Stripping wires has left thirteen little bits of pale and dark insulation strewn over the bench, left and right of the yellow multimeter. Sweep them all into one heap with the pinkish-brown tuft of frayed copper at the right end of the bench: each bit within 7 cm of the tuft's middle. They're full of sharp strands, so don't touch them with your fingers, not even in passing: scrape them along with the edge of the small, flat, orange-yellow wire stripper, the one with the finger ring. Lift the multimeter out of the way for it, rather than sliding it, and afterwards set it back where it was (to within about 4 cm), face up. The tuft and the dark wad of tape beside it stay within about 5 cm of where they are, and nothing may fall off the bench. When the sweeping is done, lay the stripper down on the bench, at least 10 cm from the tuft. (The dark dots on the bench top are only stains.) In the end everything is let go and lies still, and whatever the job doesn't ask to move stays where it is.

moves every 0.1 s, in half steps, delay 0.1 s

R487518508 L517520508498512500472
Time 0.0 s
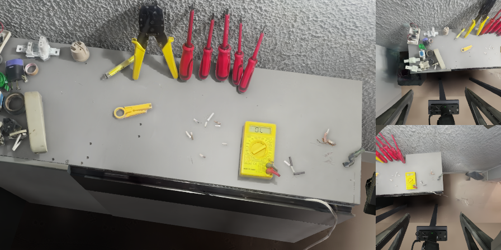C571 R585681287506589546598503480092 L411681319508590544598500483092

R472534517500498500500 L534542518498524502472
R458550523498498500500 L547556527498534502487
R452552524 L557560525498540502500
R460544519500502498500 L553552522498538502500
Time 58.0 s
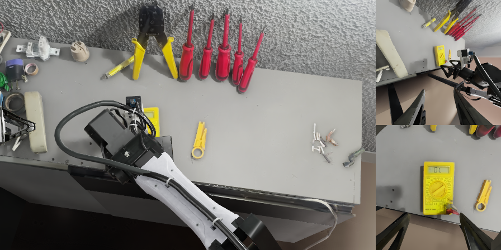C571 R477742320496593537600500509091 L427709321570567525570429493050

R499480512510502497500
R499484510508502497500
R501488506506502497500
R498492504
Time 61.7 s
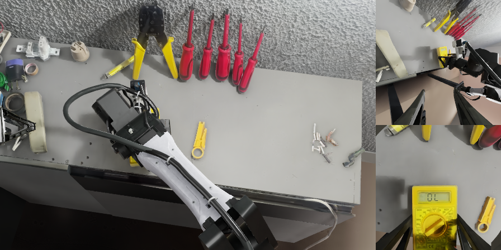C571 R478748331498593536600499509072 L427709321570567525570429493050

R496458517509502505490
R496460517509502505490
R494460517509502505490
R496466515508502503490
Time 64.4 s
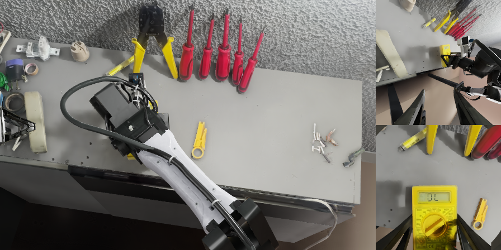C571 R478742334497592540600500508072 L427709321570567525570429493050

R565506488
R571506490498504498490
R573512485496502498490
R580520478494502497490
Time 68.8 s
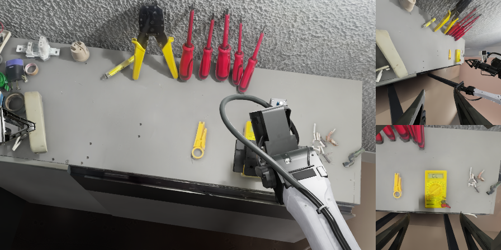C571 R542730314503593536600500491091 L427709321570567525570429493050

R497466506510504501500
R497466506510504501500
R497468506508504501500
R501476506506504499500
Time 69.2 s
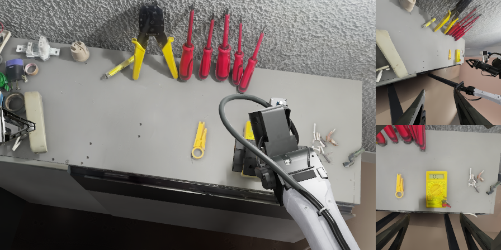C571 R542728314503593538600501490091 L427709321570567525570429493050

R502490504
hold
hold
hold
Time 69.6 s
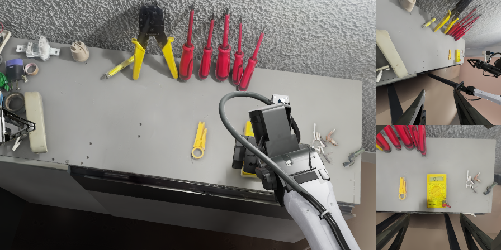C571 R542725315504592540599501489091 L427709321570567525570429493050

hold
hold
hold
hold
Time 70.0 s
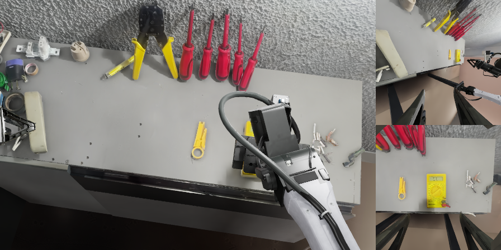C571 R542726315504592540599501488091 L427709321570567525570429493050

hold
hold
hold
hold
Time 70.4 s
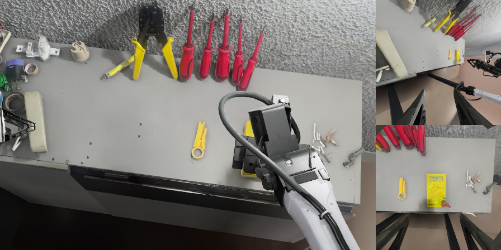C571 R542726315504592540599501489091 L427709321570567525570429493050

hold
hold
hold
hold
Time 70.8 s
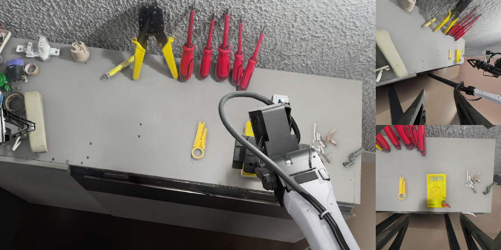C571 R542725315504592540599501489091 L427709321570567525570429493050

done
